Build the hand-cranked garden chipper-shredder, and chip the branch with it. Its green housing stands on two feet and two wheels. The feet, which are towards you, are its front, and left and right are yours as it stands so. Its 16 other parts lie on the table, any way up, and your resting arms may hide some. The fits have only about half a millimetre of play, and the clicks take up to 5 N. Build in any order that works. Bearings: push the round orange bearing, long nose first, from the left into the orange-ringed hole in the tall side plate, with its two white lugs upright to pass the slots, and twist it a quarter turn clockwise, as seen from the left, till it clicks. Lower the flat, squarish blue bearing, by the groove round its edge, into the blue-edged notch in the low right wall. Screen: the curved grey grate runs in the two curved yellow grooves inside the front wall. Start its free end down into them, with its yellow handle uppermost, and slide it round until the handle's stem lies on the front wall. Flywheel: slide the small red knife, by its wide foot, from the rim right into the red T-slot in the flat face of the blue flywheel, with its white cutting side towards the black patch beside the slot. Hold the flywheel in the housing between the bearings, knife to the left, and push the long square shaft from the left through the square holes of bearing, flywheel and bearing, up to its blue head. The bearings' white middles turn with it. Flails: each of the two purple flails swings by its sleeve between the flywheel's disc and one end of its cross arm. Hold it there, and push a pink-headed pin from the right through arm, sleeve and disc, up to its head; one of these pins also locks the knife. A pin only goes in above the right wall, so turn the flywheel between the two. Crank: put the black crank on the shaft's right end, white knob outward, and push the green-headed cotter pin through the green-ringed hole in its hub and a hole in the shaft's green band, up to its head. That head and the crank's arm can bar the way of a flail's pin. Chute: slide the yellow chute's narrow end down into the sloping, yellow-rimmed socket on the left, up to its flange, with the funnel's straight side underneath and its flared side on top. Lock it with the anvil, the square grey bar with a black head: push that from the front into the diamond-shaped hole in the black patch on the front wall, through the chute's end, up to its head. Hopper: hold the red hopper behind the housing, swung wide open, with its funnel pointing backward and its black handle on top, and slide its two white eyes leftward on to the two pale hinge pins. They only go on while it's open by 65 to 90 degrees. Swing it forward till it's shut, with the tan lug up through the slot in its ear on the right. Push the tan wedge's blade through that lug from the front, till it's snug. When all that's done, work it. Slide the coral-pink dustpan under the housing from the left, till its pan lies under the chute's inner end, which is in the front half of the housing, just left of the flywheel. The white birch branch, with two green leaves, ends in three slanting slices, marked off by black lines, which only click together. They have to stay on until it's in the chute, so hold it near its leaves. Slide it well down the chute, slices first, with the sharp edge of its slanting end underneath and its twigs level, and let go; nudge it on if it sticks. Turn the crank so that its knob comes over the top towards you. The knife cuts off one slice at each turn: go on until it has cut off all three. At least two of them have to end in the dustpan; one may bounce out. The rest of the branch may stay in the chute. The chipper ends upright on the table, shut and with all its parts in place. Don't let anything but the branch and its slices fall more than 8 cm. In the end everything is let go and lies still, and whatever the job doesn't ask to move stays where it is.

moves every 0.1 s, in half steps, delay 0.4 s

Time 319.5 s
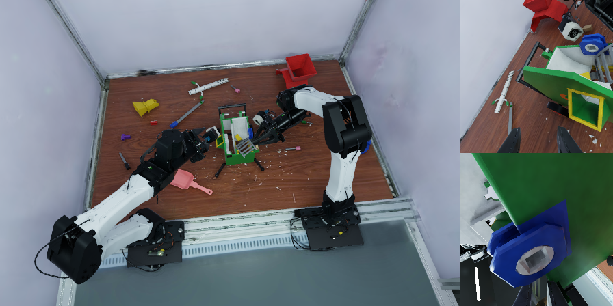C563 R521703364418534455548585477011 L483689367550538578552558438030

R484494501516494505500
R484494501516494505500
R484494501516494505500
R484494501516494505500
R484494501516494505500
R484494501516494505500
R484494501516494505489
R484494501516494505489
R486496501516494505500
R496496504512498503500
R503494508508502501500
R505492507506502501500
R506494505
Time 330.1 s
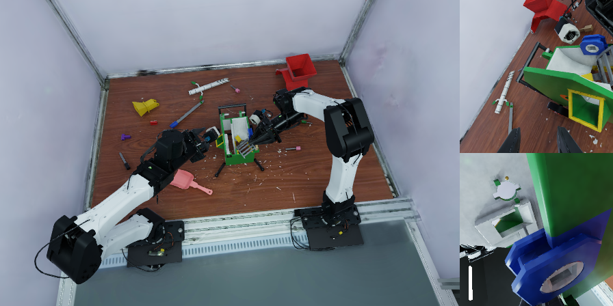C563 R518702363417534457545588483004 L483689367550538578552558438030

R493478509503496508497
R493478509503496508497
R495474512503496508497
R495476510503498506497
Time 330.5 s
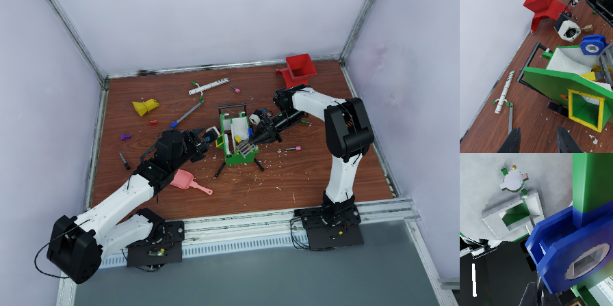C563 R517698361417532454544588481004 L483689367550538578552558438030

R497478510
R497478510
R497466512
R497458512506498505497
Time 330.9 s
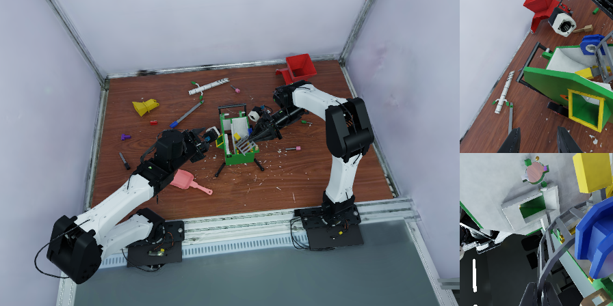C563 R517693361417530453542589483004 L483689367550538578552558438030

R497450510506498505497
R499448508506500505497
R497452510508500505497
R497452514513500507497
